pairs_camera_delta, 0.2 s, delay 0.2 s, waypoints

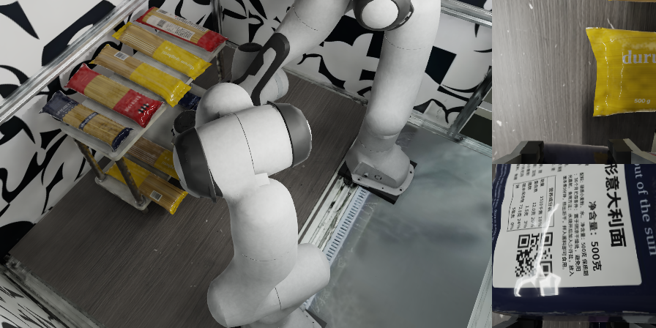R -23 -125 1323, -12 70 70, -85 -44 29, 45. L -108 -4 1250, 13 35 93, -86 -43 28, 45. Camera 1177, -2 -53 -84

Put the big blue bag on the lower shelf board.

R: position x=-55 y=-23 z=+14 rotation rx=+8.9 ry=-6.6 rz=+4.1 grip=+1 | L: position x=-48 y=-33 z=+20 rotation rx=+4.9 ry=-8.9 rz=+5.5
